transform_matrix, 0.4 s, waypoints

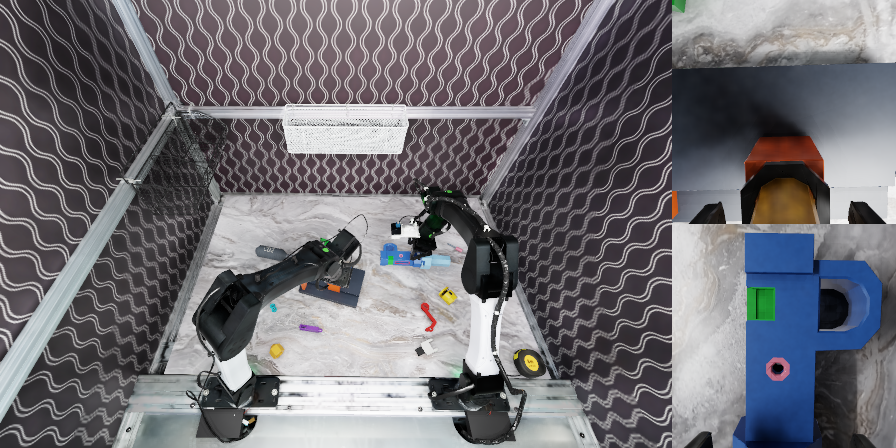R 421 -208 79, -6 29 -95, 99 -7 -9, 64. L 309 56 99, 34 -9 -94, -26 -97 0, 62. Camera -104 45 890, 62 1 -79, 1 -100 0
right matrix: 0.091 0.994 -0.064 0.421 0.953 -0.069 0.294 -0.208 0.288 -0.088 -0.954 0.079; gripper: 0.064
left matrix: 0.904 -0.262 0.337 0.309 -0.246 -0.965 -0.090 0.056 0.348 -0.002 -0.937 0.099; gripper: 0.062

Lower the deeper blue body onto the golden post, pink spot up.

right matrix: 0.090 0.994 -0.068 0.420 0.955 -0.066 0.288 -0.198 0.281 -0.091 -0.955 0.049; gripper: 0.063
left matrix: 0.904 -0.267 0.334 0.309 -0.253 -0.964 -0.085 0.056 0.345 -0.008 -0.939 0.099; gripper: 0.063
